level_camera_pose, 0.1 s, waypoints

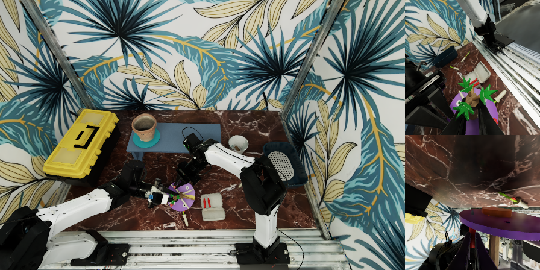R -89 766 344, -63 69 -35, 68 28 -68, 9. L -89 735 282, 93 35 -8, -24 45 -86, 15. Camera 882, 2 78 62, 100 -2 0
R478692336437569465568528432009 L478684320593535492476545414015

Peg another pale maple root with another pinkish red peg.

R478692336437570466568528432015 L478683321594534492476546414000
